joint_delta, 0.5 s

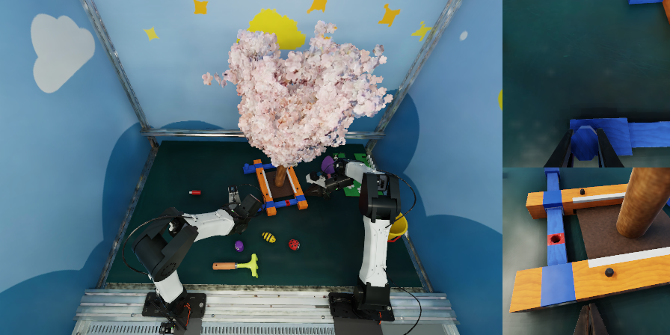R joints 1 138 101 -60 -56 -98, 434 -192 22, -2 83 -56, 100 2 0, 0. L joints -42 99 50 -13 -34 -47, 334 125 43, 68 15 -72, 22 -98 0, 20. Camera -126 62 870, 64 0 -77, 1 -100 1

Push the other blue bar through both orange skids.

R500500500500501500500 L490513512497486487512
